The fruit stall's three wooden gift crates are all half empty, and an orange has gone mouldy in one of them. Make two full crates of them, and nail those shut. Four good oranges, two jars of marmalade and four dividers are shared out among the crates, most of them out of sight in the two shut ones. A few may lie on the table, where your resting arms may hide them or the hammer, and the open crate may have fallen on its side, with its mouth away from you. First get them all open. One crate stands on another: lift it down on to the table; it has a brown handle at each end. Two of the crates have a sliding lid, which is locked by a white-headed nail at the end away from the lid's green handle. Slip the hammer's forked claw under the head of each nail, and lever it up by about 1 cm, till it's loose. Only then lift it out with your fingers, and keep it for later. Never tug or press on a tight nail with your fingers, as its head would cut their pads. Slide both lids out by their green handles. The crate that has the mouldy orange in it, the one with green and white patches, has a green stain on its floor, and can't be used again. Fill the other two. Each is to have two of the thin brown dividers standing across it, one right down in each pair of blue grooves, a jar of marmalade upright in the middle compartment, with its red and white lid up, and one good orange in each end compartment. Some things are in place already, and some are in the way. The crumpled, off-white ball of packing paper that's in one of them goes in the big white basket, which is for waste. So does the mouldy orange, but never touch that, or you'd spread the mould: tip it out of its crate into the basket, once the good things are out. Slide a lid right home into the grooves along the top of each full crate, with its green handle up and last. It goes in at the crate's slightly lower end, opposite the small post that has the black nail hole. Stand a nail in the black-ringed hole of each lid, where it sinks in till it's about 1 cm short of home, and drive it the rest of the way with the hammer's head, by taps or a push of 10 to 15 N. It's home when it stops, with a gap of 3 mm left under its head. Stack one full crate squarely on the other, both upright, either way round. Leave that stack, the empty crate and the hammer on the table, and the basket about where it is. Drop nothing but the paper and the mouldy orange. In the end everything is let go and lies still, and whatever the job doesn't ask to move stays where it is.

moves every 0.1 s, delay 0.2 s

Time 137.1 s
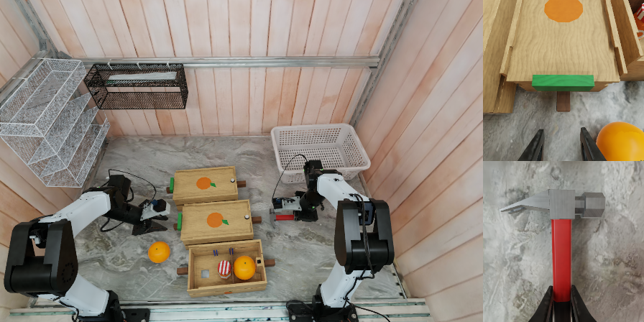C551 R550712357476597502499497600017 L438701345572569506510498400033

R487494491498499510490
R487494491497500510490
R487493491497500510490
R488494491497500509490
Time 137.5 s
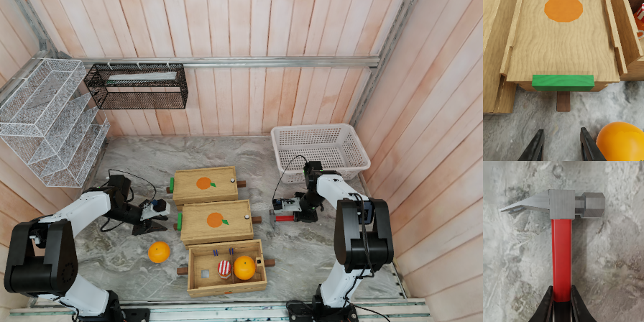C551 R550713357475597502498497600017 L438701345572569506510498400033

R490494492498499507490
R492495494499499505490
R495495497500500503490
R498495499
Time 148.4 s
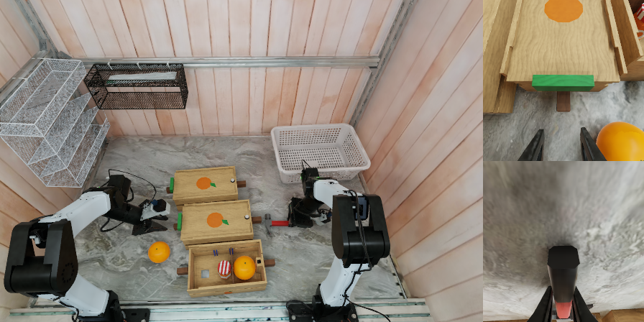C551 R544719356471596499502499400017 L438701345572569506510498400033

R501500501500500499484
R501500501500500500484
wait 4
R502488499501497499490
R503476498501495498490
R509465505507490495490
R515456513513485494490
R516452518518482493490
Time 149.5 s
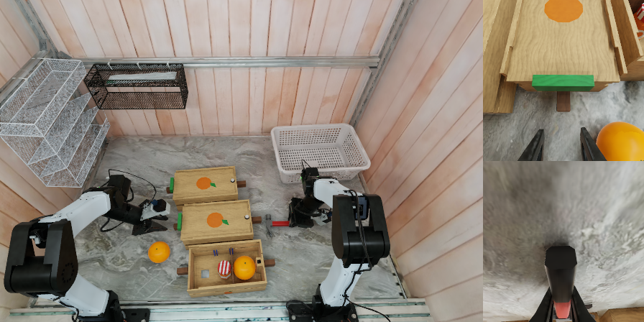C551 R545717356473596496505498400017 L438701345572569506510498400033

R516452520520481492490
R513453521520481491490
R509452522521481491490
R504448524522481490490
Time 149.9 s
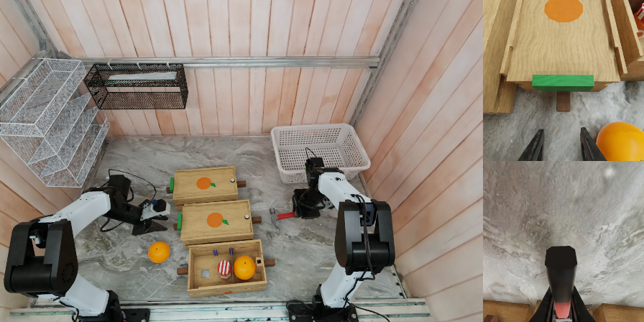C551 R549706361480598507522512403017 L438701345572569506510498400033

R499444525523480490490
R494440528524481490490
R488438529525480490490
R484437529525481490490
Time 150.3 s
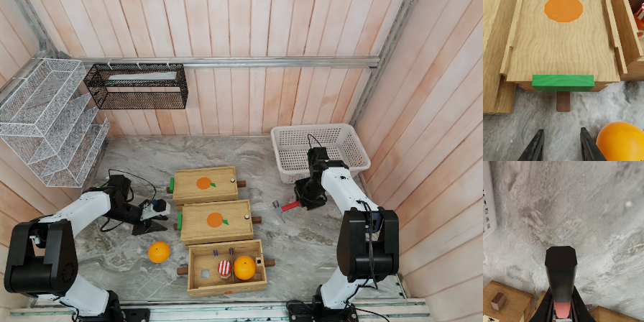C551 R550695368486597521540525412017 L438701345572569506510498400033

R481435529526482490490
R477433529527483490490
R474431530528484490490
R470430531530485490490
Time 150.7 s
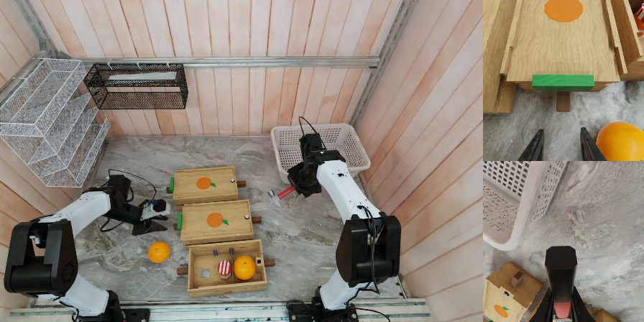C551 R543682375489593535558535427017 L438701345572569506510498400033

R467428533531485491490
R463430534533486491490
R460430536534487492490
R460438534533489493490
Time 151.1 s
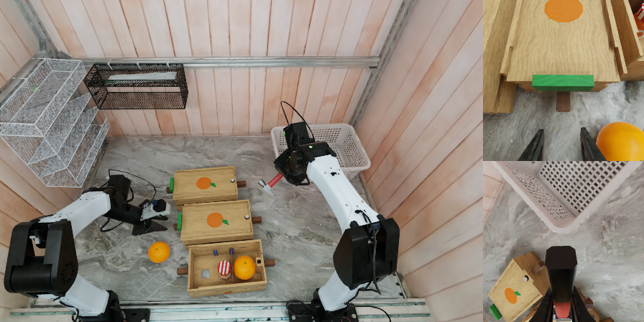C551 R532669381490585551574541446017 L438701345572569506510498400033

R461444533532491495490
R467451531530494496490
R465455529530494497490
R461457527530494498490
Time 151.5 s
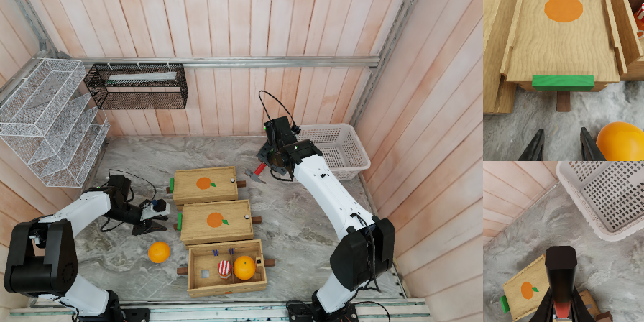C551 R519661387488574566583544466017 L438701345572569506510498400033

R463461523528495499490
R462472519527496499490
R462480517527496499490
R463481516526497500490
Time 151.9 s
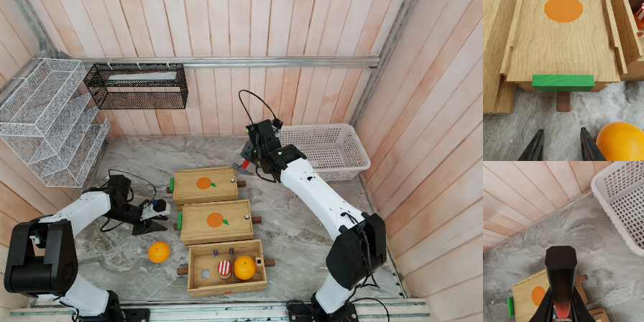C551 R507658390485563576588544481017 L438701345572569506510498400033

R464484514526497502490
R465485513527498503490
R475480512525499504490
R477481511523500505490
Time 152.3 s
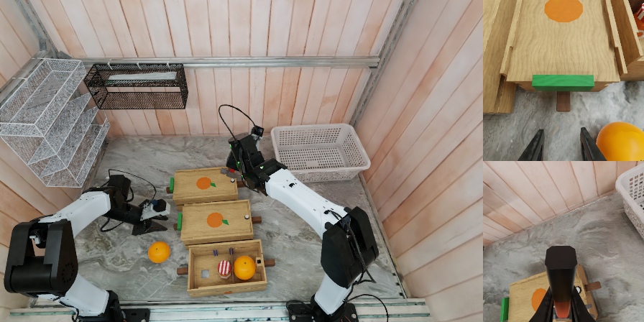C551 R496666390483554582592539493017 L438701345572569506510498400033

R479480510523501506490
R480482508522501507490
R480485506520500507490
R483483507519501507490
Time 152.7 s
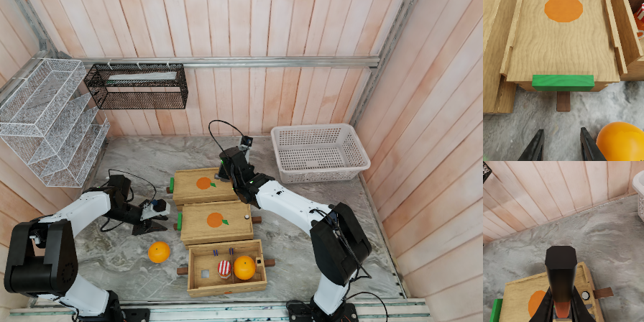C551 R489674390481547586593537500017 L438701345572569506510498400033

R487479507518501508490
R489473507517502508490
R490472507516502509490
R491474506515502508490
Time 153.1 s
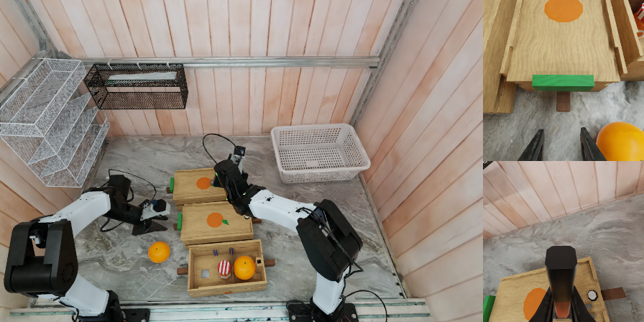C551 R486680389480542589594535504017 L438701345572569506510498400033

R492477505513501508490
R493478504512501507490
R493481504511501506490
R493483503510501506490
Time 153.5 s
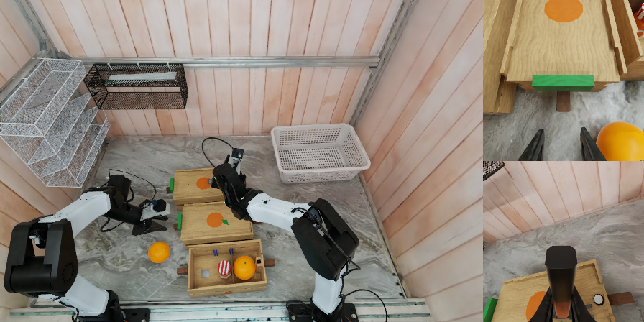C551 R484680389480537591593536506017 L438701345572569506510498400033

R493486502509500505490
R494486502508500505490
R495486502507500505490
R496486502506500505490
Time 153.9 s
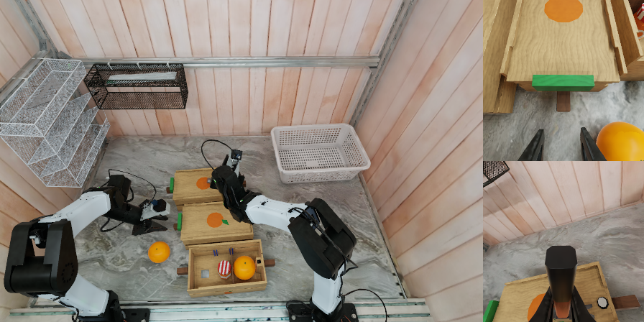C551 R483680390480534592593536507017 L438701345572569506510498400033

R496486501506500505490
R497486501506500505490
R497486501506500505490
R497486502505500505490
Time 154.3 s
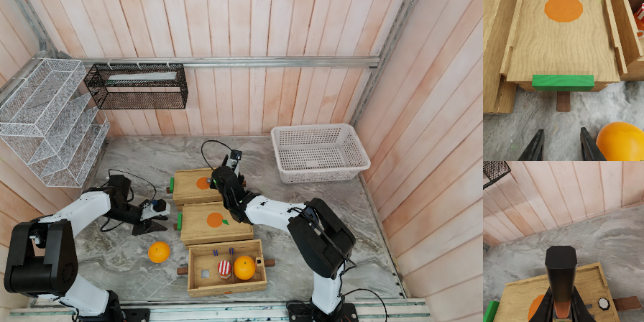C551 R483680390480533592593537508017 L438701345572569506510498400033

R496486502504500504490
R497486502504501504490
R498487502504501503490
R499488502503501503490
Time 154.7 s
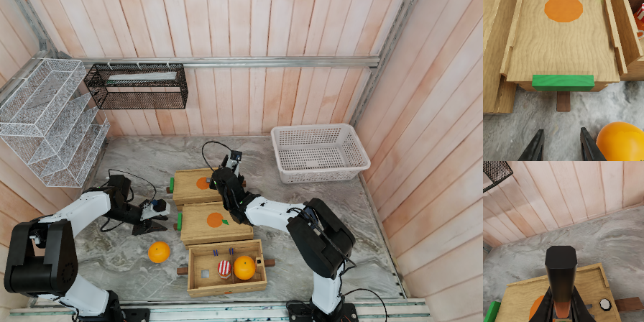C551 R482679389479531593592538508017 L438701345572569506510498400033

R501491502502501502490
R501493502
R501494502
R501494502
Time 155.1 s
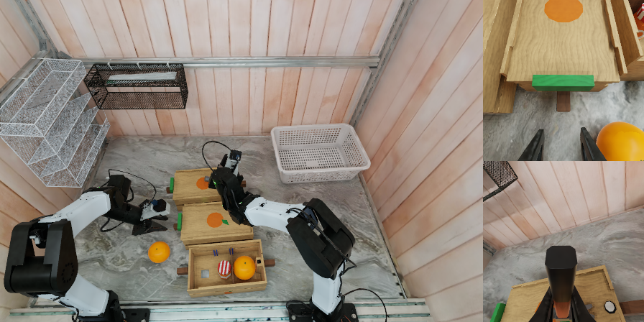C551 R482678390478529593592539509017 L438701345572569506510498400033

R501494501
R500494501
R500495501
R500495501
R500497500
R500498500
hold
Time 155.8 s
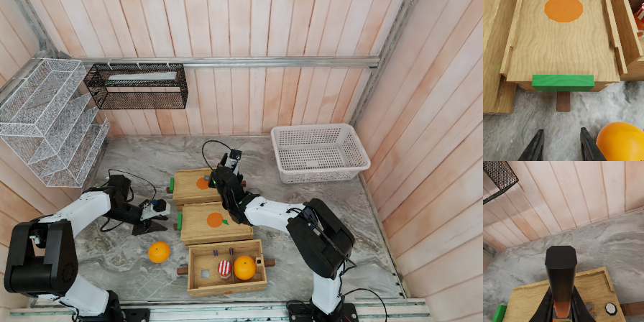C551 R482677390479528594591539509017 L438701345572569506510498400033

hold
R502501501501500501490
R503502503
R502507503
R501511501
R501514501
R503517500
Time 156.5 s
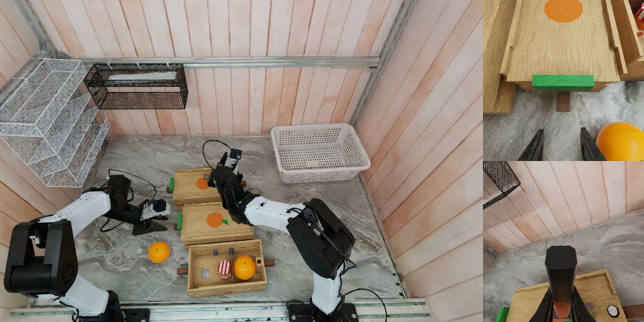C551 R481676390478526594591541510017 L438701345572569506510498400033

R505520500
R508522500497500497490
R510521500497500497490
R510519499497499497490
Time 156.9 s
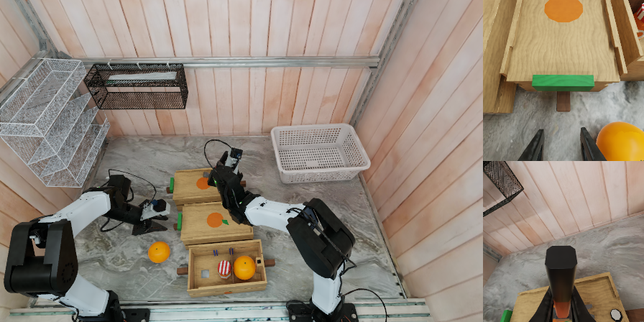C551 R482675391478524595590542510017 L438701345572569506510498400033

R508517499497499498490
R506515498498498498490
R503512498
R502512497498498499490
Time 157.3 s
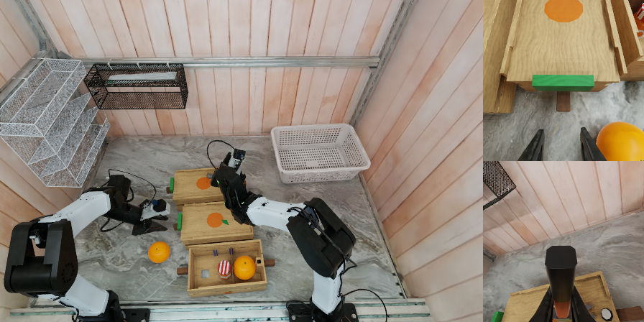C551 R484677391480526595591541508017 L438701345572569506510498400033

R501510497
R501510497
R501510497
R501509497
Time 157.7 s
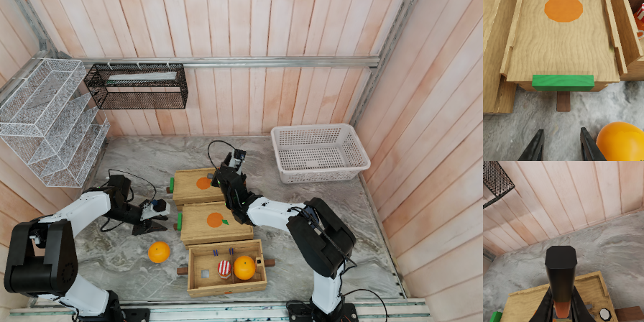C551 R485678391480526594591541508017 L438701345572569506510498400033

R501505499
hold
hold
hold
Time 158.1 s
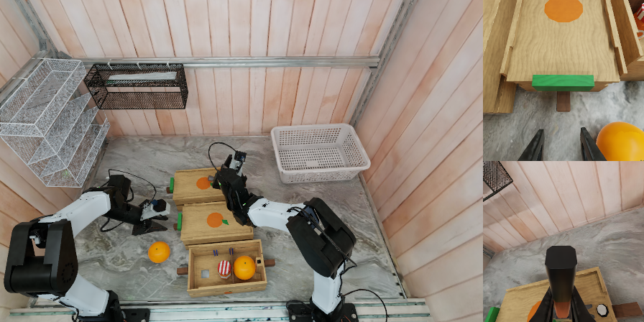C551 R485680391479527594591541509017 L438701345572569506510498400033

hold
R503501500
R505501500500499499490
R509501500
R511502500
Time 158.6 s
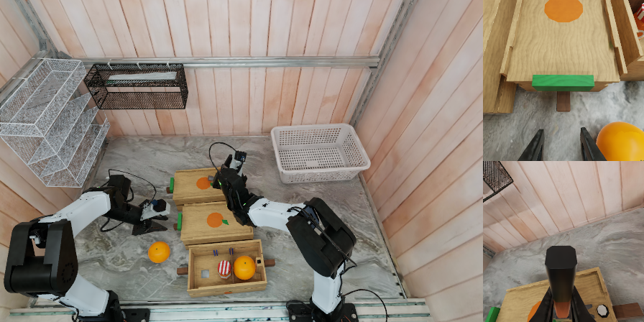C551 R485680391478527594591541509017 L438701345572569506510498400033

R513502501
R513502501
R510502500
R510502500499501497490
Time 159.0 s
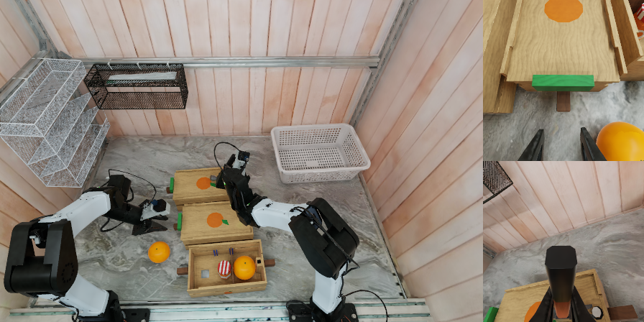C551 R488680391477526594590542510017 L438701345572569506510498400033

R511502500499501497490
R511502500499502497490
R510502500499502497490
R509502501500502497490
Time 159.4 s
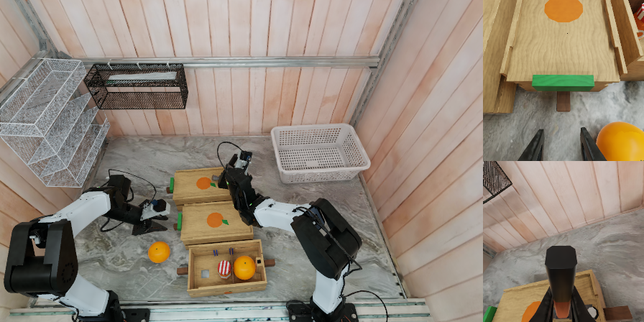C551 R489680391476526593590542511017 L438701345572569506510498400033

R508502501500502497490
R508502501499502497490
R508502501499502497490
R508502501499502497490
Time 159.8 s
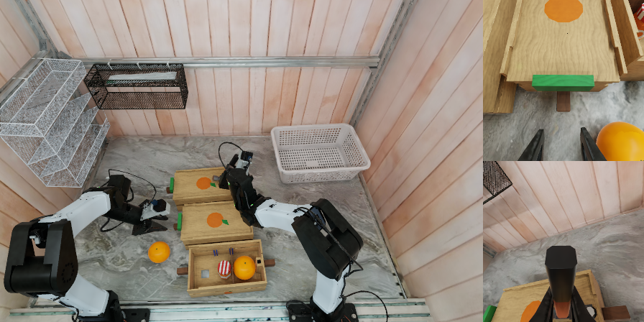C551 R489680391476526594590542511017 L438701345572569506510498400033

R507502501499502497490
R505502501
R502501500
R502502500
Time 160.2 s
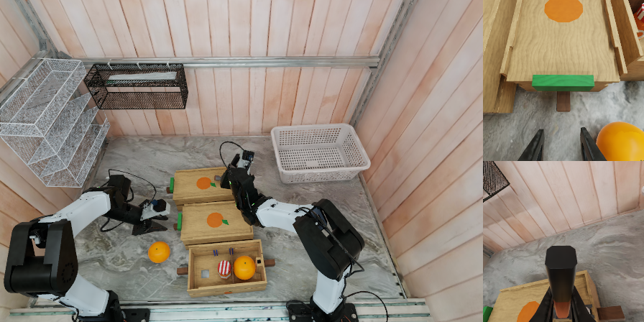C551 R491680391477527594591540511017 L438701345572569506510498400033

R502502500
R502502500
R502501500
R502501500
R502501500
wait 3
